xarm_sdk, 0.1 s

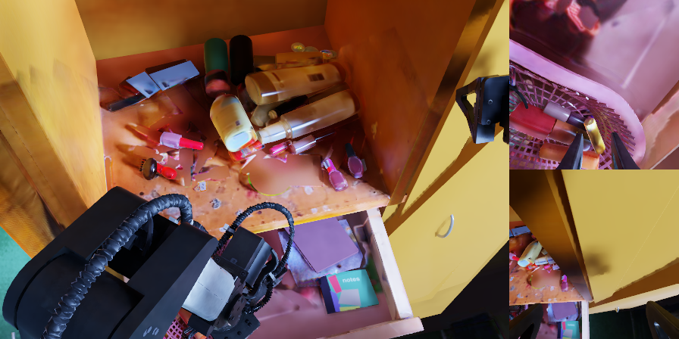R 273 -271 302, 83 2 -56, 1 -100 -3, 94. L 210 73 -91, 22 -5 -98, -86 -48 -17, 27. Camera -59 75 705, 56 -10 -82, -18 -98 0
right.set_servo_cartesian([273.4, -271.5, 302.2, -177.2, -55.9, -1.9])
right.set_gripper_position(850)
left.set_servo_cartesian([209.7, 72.6, -90.5, -170.4, -8.4, -62.0])
left.set_gripper_position(242)

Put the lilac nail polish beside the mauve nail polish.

right.set_servo_cartesian([273.4, -271.5, 302.5, -177.3, -55.9, -1.9])
left.set_servo_cartesian([212.8, 71.7, -88.2, -169.0, -9.0, -61.6])
left.set_gripper_position(251)
